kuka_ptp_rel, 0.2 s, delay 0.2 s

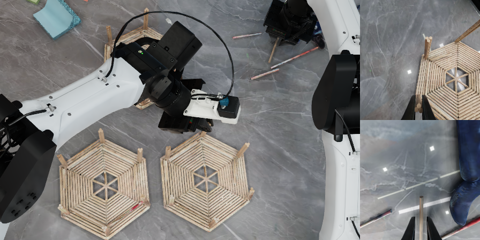R joints 2 150 137 -74 -3 25, 512 -279 16, 5 6 -100, -39 -92 -7, 17. L joints -43 125 96 -42 37 61, 286 -100 79, -21 -62 -76, -94 35 -2, 10. Camera 0 2 875, 35 -6 -94, -2 -100 5

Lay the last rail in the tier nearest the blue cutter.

R: PTP_REL {A1 0.02, A2 0.14, A3 -0.05, A4 -0.07, A5 0.02, A6 0.28}
R: GRIP(12.1)
L: GRIP(6.7)
